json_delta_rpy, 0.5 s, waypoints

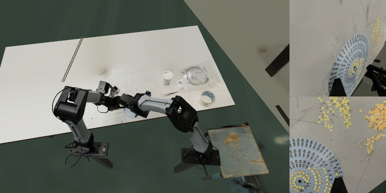R 249 24 23, 33 -16 -93, -40 -92 1, 2. L 275 146 14, 11 -71 -70, 5 -69 72, 0. Camera -182 4 1000, 48 1 -88, 6 -100 2

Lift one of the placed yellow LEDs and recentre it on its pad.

{"right": {"position": {"x": -0.7, "y": 1.8, "z": -5.5}, "rotation": {"roll": 0.4, "pitch": -0.4, "yaw": 0.0}, "grip": 0.00}, "left": {"position": {"x": 0.4, "y": 0.8, "z": 0.1}, "rotation": {"roll": 0.6, "pitch": -0.1, "yaw": -0.4}}}
